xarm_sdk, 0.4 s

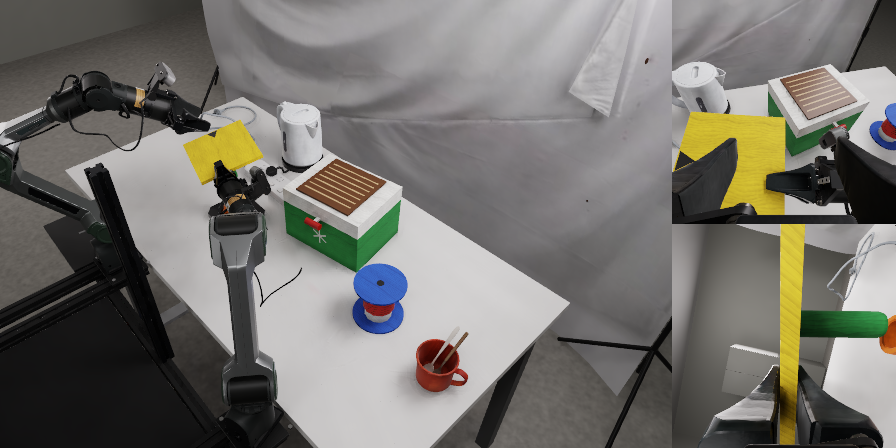R 274 205 226, 26 96 6, 21 1 -98, 10. L 245 208 388, 82 -27 -51, -27 -96 7, 75. Camera -230 -798 1037, 49 55 -68, 75 -67 0
right.set_servo_cartesian([274.1, 205.3, 225.8, -86.4, -11.6, -16.0])
right.set_gripper_position(87)
left.set_servo_cartesian([245.0, 208.2, 387.6, 171.9, -59.2, -8.8])
left.set_gripper_position(642)

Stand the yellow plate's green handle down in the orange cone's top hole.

right.set_servo_cartesian([274.5, 205.0, 207.1, -87.1, -10.9, -15.8])
right.set_gripper_position(0)
left.set_servo_cartesian([298.3, 190.7, 401.3, 167.9, -57.3, -1.7])
left.set_gripper_position(645)
